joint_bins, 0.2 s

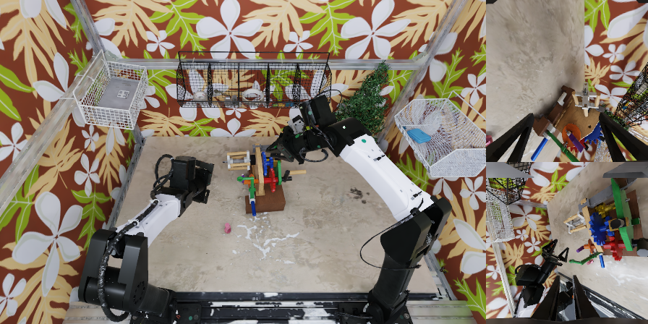R joints 29 107 116 -57 -25 56, 387 -7 311, 33 67 -67, -15 -66 -73, 18. L joints -10 84 50 -5 10 -86, 404 200 156, 72 -31 -62, 59 -20 79, 90. Camera -125 85 874, 64 -1 -77, -1 -100 0

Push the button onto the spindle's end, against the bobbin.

128 128 128 128 128 128 50 112 124 141 72 108 163 255
